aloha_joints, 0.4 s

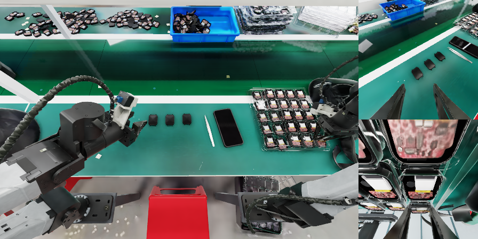R joints -41 118 83 -69 10 -39, 224 -540 41, -30 2 -95, -1 -100 -2, 36. L joints -34 59 26 -3 0 1, 262 131 128, 66 -46 -59, -57 -82 -1, 54. Camera 57 -2 562, 42 -1 -91, 0 -100 1
[-0.598, 1.031, 0.447, -0.051, 0.007, 0.010, 0.58, -0.708, 2.057, 1.448, -1.210, 0.182, -0.681, 0.39]

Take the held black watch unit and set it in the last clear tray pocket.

[-0.598, 1.031, 0.447, -0.051, 0.007, 0.010, 0.59, -0.707, 2.079, 1.461, -1.214, 0.180, -0.681, 0.00]
